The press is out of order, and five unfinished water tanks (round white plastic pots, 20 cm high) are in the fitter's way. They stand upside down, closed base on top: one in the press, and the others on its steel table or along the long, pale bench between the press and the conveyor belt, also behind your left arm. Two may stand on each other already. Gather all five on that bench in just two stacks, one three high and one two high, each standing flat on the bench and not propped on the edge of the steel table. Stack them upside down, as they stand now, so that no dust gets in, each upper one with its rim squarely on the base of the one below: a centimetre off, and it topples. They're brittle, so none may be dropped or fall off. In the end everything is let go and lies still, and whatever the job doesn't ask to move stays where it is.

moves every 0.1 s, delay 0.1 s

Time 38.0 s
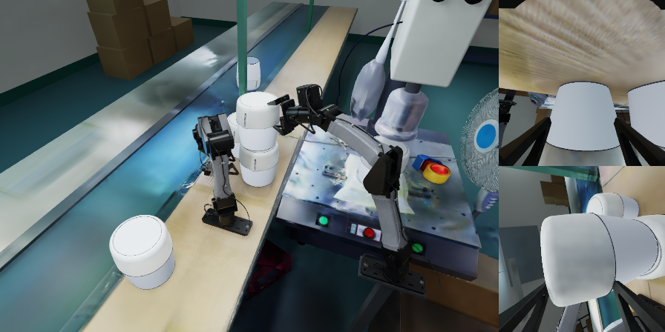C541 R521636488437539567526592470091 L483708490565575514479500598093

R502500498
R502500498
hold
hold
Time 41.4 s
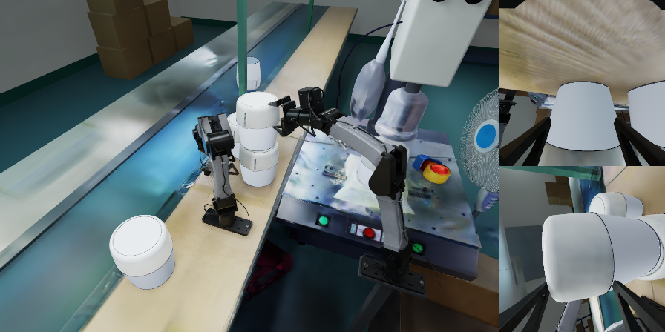C541 R521636487435535568523594473091 L483708490565575514479500598093

hold
R500501502499500500500
R500501502
R500501503
R499500503
R498500503
R498499502
hold
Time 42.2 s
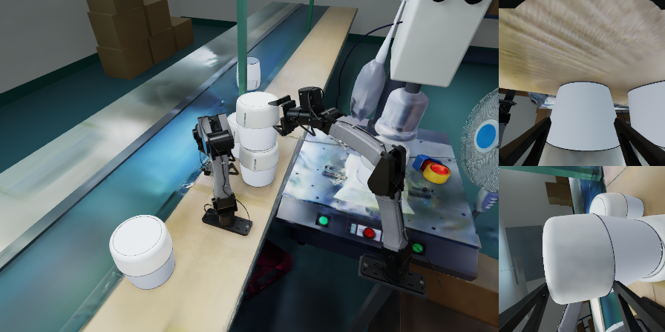C541 R521636488435535568522594473091 L483708490565575514479500598093

hold
hold
hold
hold
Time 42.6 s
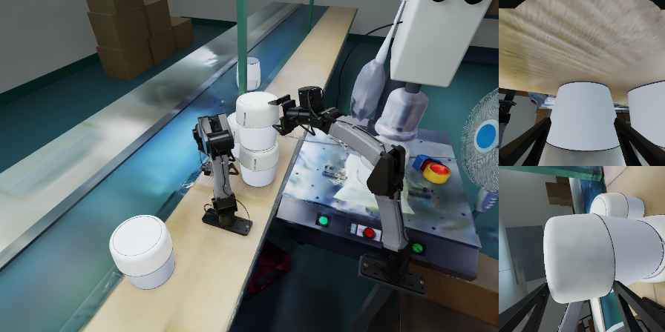C541 R521636489435535568522594473091 L483708490565575514479500598093

hold
hold
hold
hold
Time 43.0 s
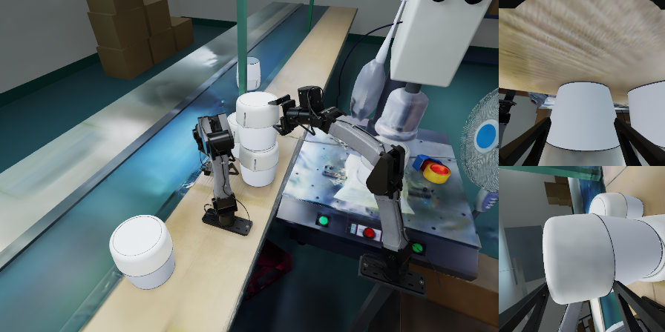C541 R521636489435536568522593472091 L483708490565575514479500598093

hold
R499501500500500499495
R499501500500500500495
R499500500500500500494
hold
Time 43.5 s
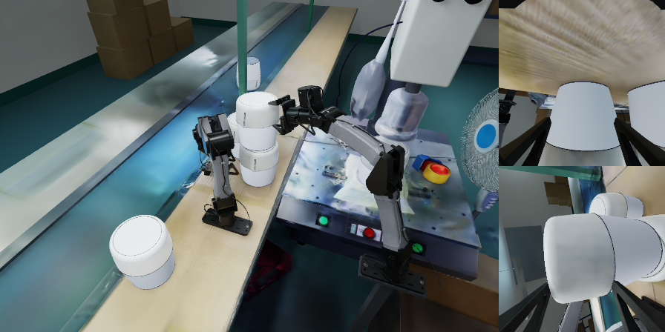C541 R521636489435536568522593472088 L483708490565575514479500598093

R499501500500500500493
R500501501500501500493
R500501501500501500490
R500501501500501500490
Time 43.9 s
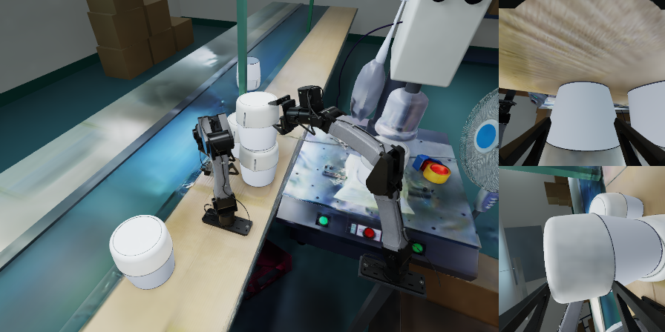C541 R521636489435536568522593472088 L483708490565575514479500598093

R500501501500501500482
R500501502500501500482
R501501502500501500482
R501501502
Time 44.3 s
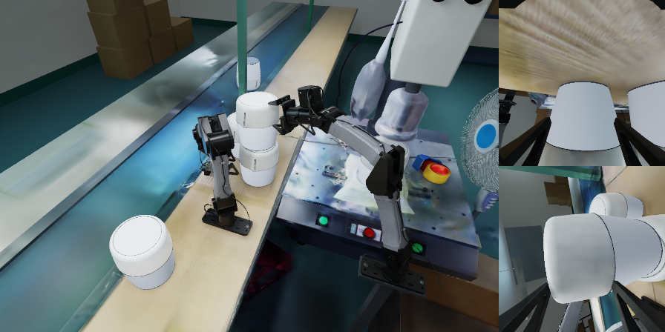C541 R521636489435536568522593472088 L483708490565575514479500598093

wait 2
R500494501502500501490
R500486501504500503490
R500486501504500503490
R500486501504500503490
R499486501504500503490
R499486500504500503490
R499486500504500503490
R500486501504500503490
R500486501504500503490
R500486501504500503490
R499484500503500502490
R500482500502500501490
R501480499
R503478496500500500490
R504475494
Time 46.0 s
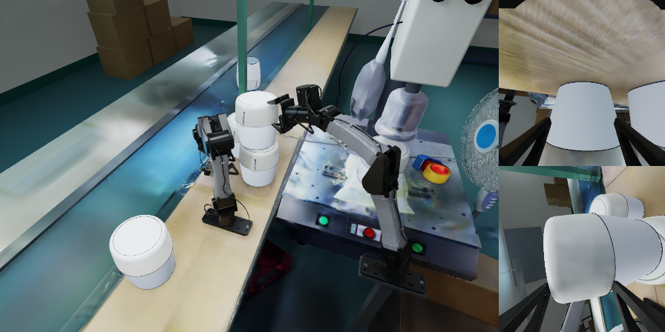C541 R520636491436537568523593471088 L483708490565575514479500598093

R505472494501500500490
R506473493
R506476493
R506479493503500502490
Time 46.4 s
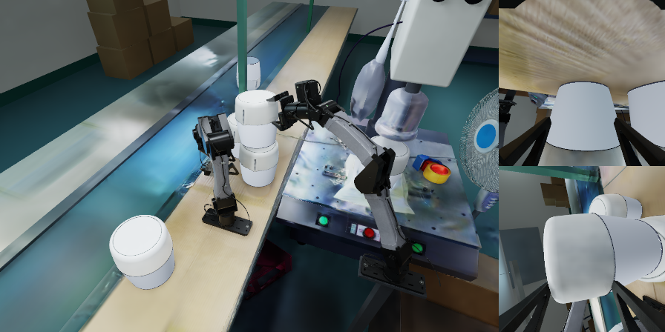C541 R520634491437539567524592469088 L483708490565575514479500598093

R506480494503499502490
R505477494504499503490
R505477494504499503490
R503479494504499502490
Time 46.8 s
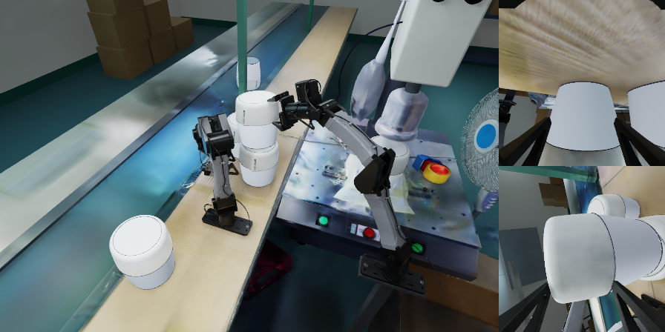C541 R520634490437541567525591468088 L483708490565575514479500598093

R503480495504499503490
R502481496504500503490
R501487497503500502490
R501487497503500502490
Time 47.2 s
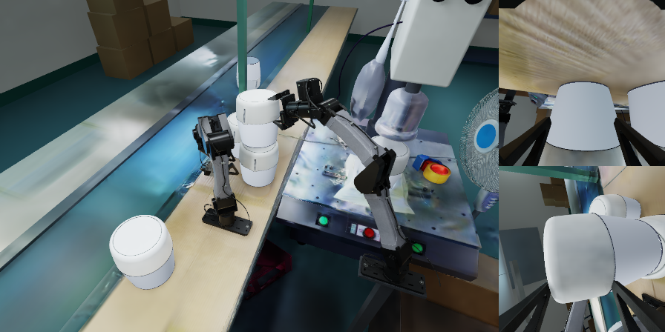C541 R521632490437540567524592468088 L483708490565575514479500598093

R502487498503500502490
R503488498503500502490
R502488498503500502490
R502488498503500502490
R501490498
R501494499
hold
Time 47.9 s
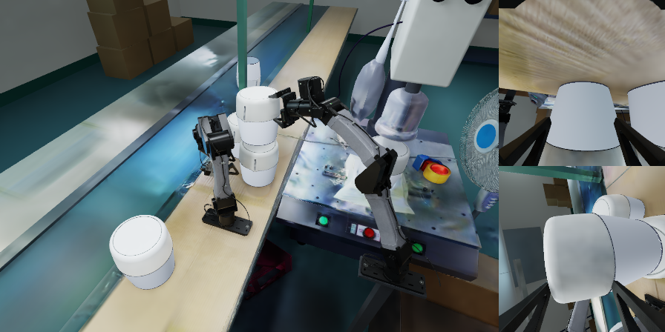C541 R521629489436537568523593471088 L483708490565575514479500598093

R500504501
R499507501
R499507501
R499505501
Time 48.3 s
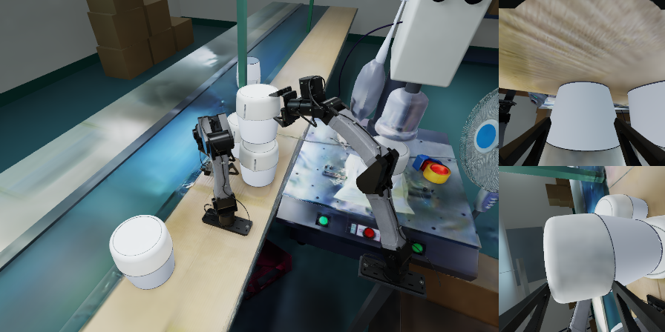C541 R521628489436536568522593472088 L483708490565575514479500598093

R500504501
R500504501
R499504501
R499504501
R499504501
R500501501501500500490
R499497501503500501490
R499498499503499502490
R501495496504499503490
R504488492505499504490
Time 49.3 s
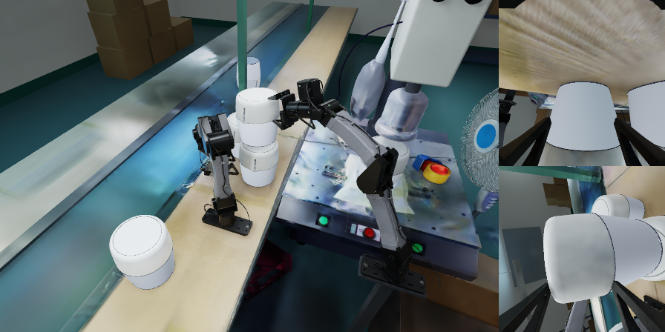C541 R521633490437538567524592470088 L483708490565575514479500598093

R504481490507499505490
R504481489507499505490
R503485490507499504490
R501488491506499504490
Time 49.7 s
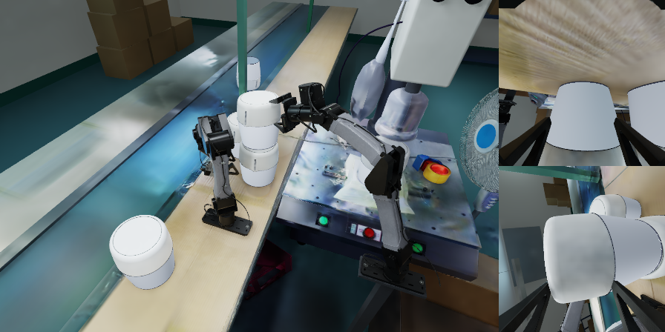C541 R522634488436537568523593471088 L483708490565575514479500598093

R500490492505499503490
R500491493504499503490
R500492493503499502490
R499491493502499502490
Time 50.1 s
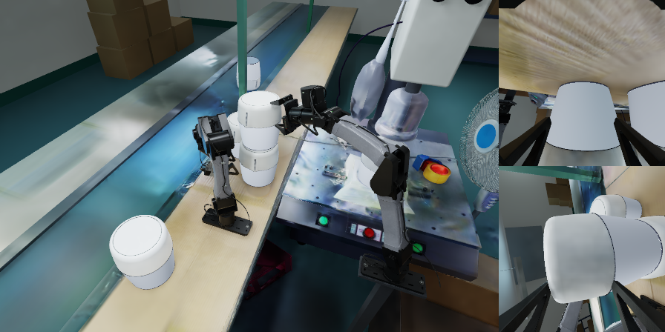C541 R523635487436535568523594473088 L483708490565575514479500598093

R499491494
R499491494
R499491494
R499491494
R499491494
R499491494
R499492496
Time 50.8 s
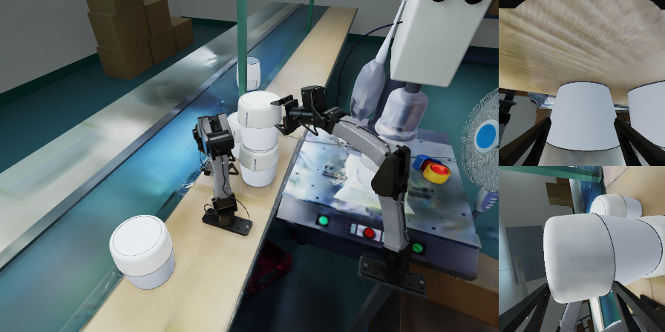C541 R523634486436535568523594473088 L483708490565575514479500598093

R499494498
R500497500
hold
R500502501
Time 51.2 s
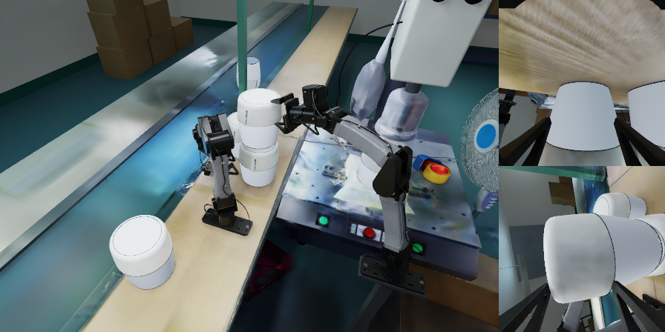C541 R523632485435533568521595475088 L483708490565575514479500598093

R500502501
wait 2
R500499500502500501490
R500497500503500502490
R500498499504500502490
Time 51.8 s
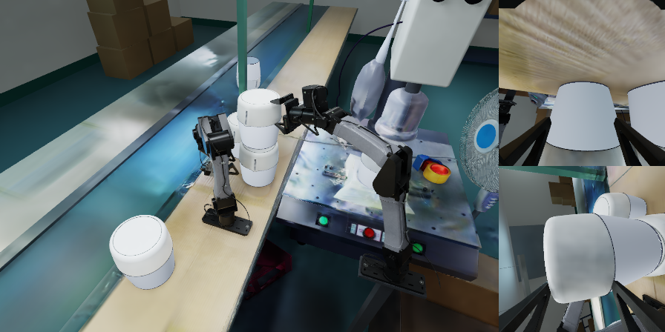C541 R523632485435532569521595475088 L483708490565575514479500598093

R501496498504499502490
R501494497505499502490
R501493496505499502490
R501493496504499502490
